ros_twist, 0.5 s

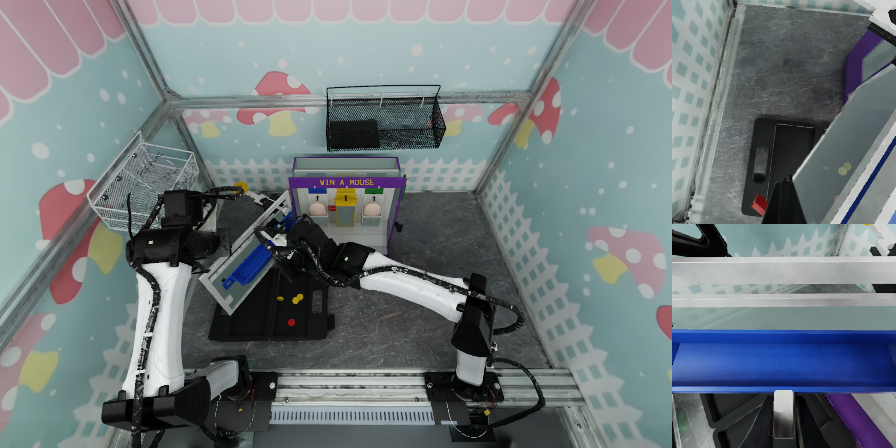R 258 189 265, 43 72 -54, 85 -52 -1, 12. L 270 334 304, 57 7 -82, 11 -99 -1, 0. Camera -126 37 881, 62 1 -78, 0 -100 -1

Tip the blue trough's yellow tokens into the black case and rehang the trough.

right_twist: {linear: {x: 0.015, y: 0.013, z: 0.003}, angular: {x: 0.01, y: -0.01, z: 0.00}}
right_gripper: {position: 0.000}
left_twist: {linear: {x: 0.000, y: 0.001, z: 0.000}, angular: {x: 0.00, y: 0.00, z: 0.01}}
left_gripper: {position: 0.000}
